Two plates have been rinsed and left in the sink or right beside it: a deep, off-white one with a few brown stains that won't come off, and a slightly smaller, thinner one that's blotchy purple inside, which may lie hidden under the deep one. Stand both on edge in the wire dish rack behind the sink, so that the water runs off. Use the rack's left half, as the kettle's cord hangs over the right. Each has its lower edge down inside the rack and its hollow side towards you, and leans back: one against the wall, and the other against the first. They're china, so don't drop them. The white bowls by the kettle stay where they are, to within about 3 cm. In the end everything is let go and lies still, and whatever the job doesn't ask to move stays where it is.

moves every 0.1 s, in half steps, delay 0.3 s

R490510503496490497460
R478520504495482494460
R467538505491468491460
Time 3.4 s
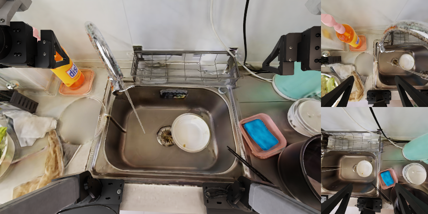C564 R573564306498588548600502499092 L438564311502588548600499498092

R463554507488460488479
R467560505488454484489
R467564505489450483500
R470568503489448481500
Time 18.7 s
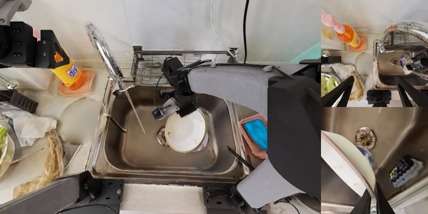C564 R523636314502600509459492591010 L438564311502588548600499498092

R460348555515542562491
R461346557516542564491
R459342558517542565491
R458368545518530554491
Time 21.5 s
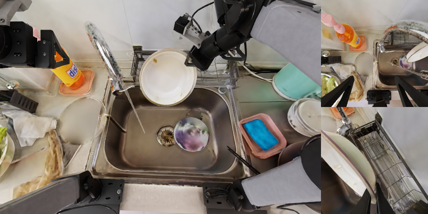C564 R526595338456584532554496584010 L438564311502588548600499498092

R455360540546494535491
R455360540545494533491
R456360537545494533491
R457360539545494533491
R456360537545494533491
R456360537545494533491
R500500500500500500491
hold
R496496502
R486478513509498509491
R479460526517498516491
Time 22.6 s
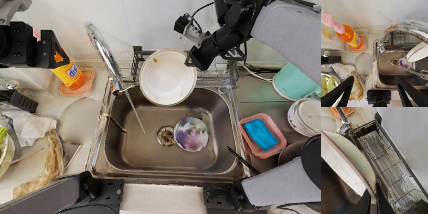C564 R526596338458585531555497583010 L438564311502588548600499498092

R475454530520498517491
R473454531520498519491
R473454531520498519491
R471452532520498519491
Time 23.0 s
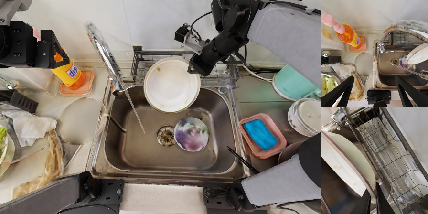C564 R529601335463589525555499583010 L438564311502588548600499498092

R470424526528504526491
R469396522535508534491
R467356523544516545491
R464348531548514543491
R459356540549508541491
R452342539552508548491
R454364538544504545491
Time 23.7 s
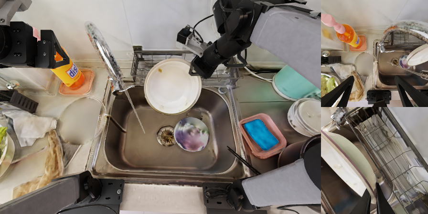C564 R530599332463589527560500580010 L438564311502588548600499498092

R453332541552510552491
R455340540552506548491
R457352539550502542491
R453330541555504549491
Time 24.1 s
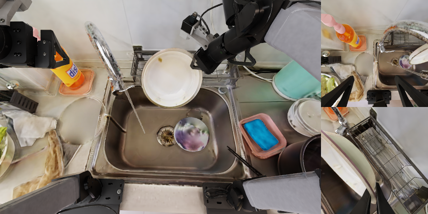C564 R530592333460585535565499576010 L438564311502588548600499498092

R457344539552502546491
R456350537552500542491
R459360534550496538491
R457332544555502544491
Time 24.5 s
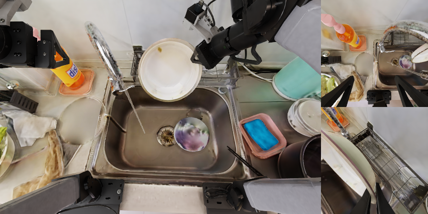C564 R529586334457580542570499571010 L438564311502588548600499498092

R456338542554500542491
R457340539555498540491
R459344534553494536491
R459350529553492534491
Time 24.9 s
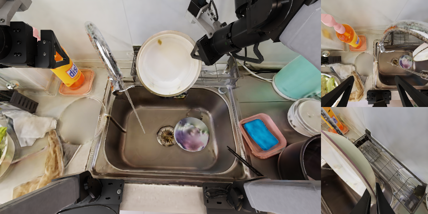C564 R529583336456577547573500568010 L438564311502588548600499498092

R459352529552490533491
R459354529552490533491
R459352529552490533491
R459354529552490533491
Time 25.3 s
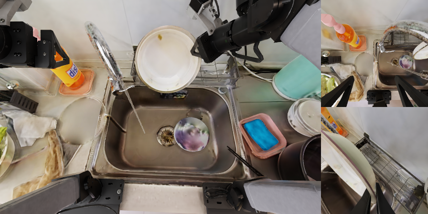C564 R529582337456575549575501566010 L438564311502588548600499498092

R459354529552490533491
R459352529552490533491
R459352529552490533491
R459354529552490533491
R459352529552490533491
R500500500500500500491
hold
R497494504
R486470518513498509491
R479444530525498514491
R476434537529496519491
